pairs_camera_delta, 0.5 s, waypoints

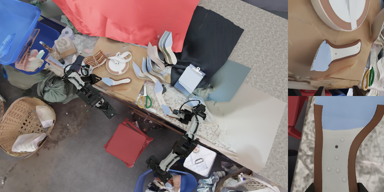R 264 155 1305, -49 4 87, 33 -91 23, 45. L -337 -124 1278, 65 -13 75, 72 -22 -66, 33. Camera 1344, 0 -23 -97

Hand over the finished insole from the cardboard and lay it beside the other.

R: position x=+0 y=+0 z=+0 rotation rx=+0.0 ry=+0.0 rz=+0.0 grip=-45 | L: position x=-18 y=+7 z=+21 rotation rx=-0.4 ry=-0.8 rz=-1.4 grip=+1
